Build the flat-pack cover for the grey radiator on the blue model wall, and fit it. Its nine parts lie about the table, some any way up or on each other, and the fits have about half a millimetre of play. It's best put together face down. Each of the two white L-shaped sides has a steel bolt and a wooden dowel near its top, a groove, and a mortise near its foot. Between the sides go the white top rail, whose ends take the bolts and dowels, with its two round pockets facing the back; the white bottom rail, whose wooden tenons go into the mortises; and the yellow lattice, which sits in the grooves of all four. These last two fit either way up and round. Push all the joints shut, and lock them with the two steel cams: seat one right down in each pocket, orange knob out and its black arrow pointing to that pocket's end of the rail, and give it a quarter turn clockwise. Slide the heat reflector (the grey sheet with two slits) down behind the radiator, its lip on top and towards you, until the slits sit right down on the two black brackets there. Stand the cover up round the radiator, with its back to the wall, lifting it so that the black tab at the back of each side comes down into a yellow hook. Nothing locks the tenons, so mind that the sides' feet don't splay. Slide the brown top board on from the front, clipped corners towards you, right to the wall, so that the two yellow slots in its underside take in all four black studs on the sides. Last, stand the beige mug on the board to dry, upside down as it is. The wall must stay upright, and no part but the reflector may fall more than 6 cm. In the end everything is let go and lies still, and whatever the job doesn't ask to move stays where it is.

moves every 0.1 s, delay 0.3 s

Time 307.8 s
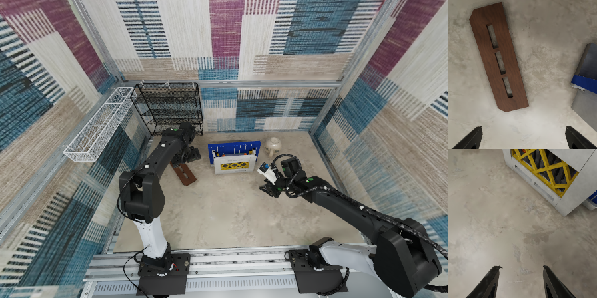C551 R538674334446575537561504579046 L445668364493598519592499540091

R496493496504495503500 L485516509494493496500
R496495495503496503500 L485516511494492495500
R498496496502497503500 L485518511494492495500
R499499496 L486517509494492496500
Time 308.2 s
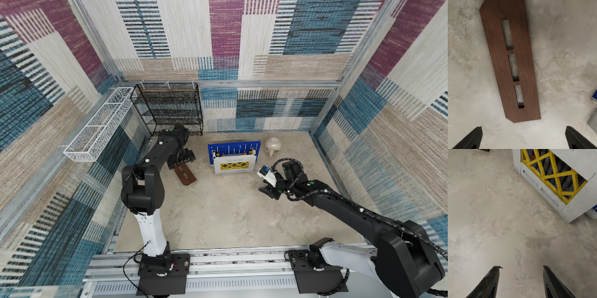C551 R537673334442572538555500583046 L438676366494599511588500547091

R500501498 L488515507494493496500
R500502498 L494508501495495497500
L495505500495495497500
L495504499495495497500
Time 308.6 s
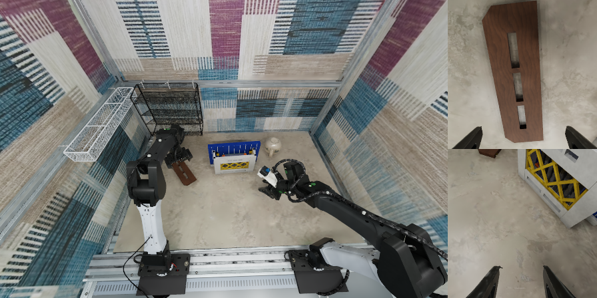C551 R536671333439569538553499585046 L432683371496600507585500552091

L495505500496495497500
L494507498495495497500
L495506497495495497500
L496505499495496497500
